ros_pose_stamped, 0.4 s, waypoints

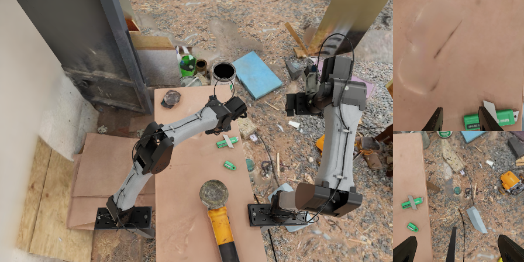R 277 -340 311, 46 0 -89, -1 -100 -1, 92. L 350 -68 85, 43 9 -90, 16 -99 -2, 41. Camera -167 -8 967, 49 1 -87, -2 -100 -2
right_pose: {position: {x: 0.2767, y: -0.3396, z: 0.3111}, orientation: {x: -0.972, y: 0.006, z: -0.235, w: 0.002}}
right_gripper: {position: 0.0922}
left_pose: {position: {x: 0.3497, y: -0.0684, z: 0.0853}, orientation: {x: -0.971, y: -0.074, z: -0.225, w: 0.027}}
left_gripper: {position: 0.0414}

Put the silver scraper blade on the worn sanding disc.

right_pose: {position: {x: 0.2768, y: -0.3395, z: 0.3113}, orientation: {x: -0.972, y: 0.005, z: -0.236, w: 0.002}}
left_pose: {position: {x: 0.3071, y: -0.1246, z: 0.0857}, orientation: {x: -0.953, y: -0.163, z: -0.253, w: 0.020}}
left_gripper: {position: 0.0337}
